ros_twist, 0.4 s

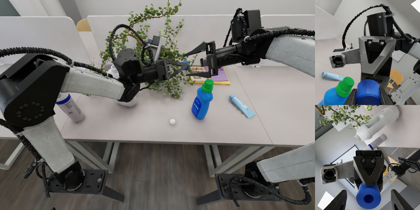R 312 -87 291, 11 93 -34, -58 -21 -78, 62. L 312 -70 286, 10 -98 19, -80 4 59, 30. Camera -86 2 548, 64 3 -77, 3 -100 -1

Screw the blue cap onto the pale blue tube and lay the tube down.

right_twist: {linear: {x: -0.010, y: -0.099, z: 0.008}, angular: {x: -0.22, y: -0.33, z: 0.03}}
right_gripper: {position: 0.071}
left_twist: {linear: {x: -0.008, y: 0.064, z: -0.020}, angular: {x: 0.01, y: 0.02, z: 0.01}}
left_gripper: {position: 0.023}
